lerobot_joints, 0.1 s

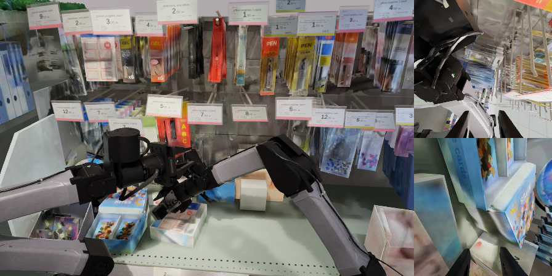R joints 55 133 99 -4 -15 -103, 319 226 77, 22 76 -61, 15 59 79, 36. L joints -52 31 32 -4 -8 -104, 198 111 311, 73 -68 -7, 21 13 97, 35. Camera -484 -8 642, 92 9 -38, 10 -99 0
{"right_j1.pos": 55.4, "right_j2.pos": 133.2, "right_j3.pos": 98.5, "right_j4.pos": -3.7, "right_j5.pos": -14.6, "right_j6.pos": -103.3, "right_grip.pos": 39, "left_j1.pos": -51.8, "left_j2.pos": 30.9, "left_j3.pos": 31.6, "left_j4.pos": -4.0, "left_j5.pos": -8.4, "left_j6.pos": -104.3, "left_grip.pos": 38}

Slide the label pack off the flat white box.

{"right_j1.pos": 55.6, "right_j2.pos": 134.9, "right_j3.pos": 96.9, "right_j4.pos": -2.3, "right_j5.pos": -14.6, "right_j6.pos": -103.0, "right_grip.pos": 40, "left_j1.pos": -51.8, "left_j2.pos": 30.9, "left_j3.pos": 31.6, "left_j4.pos": -4.0, "left_j5.pos": -8.4, "left_j6.pos": -104.3, "left_grip.pos": 39}
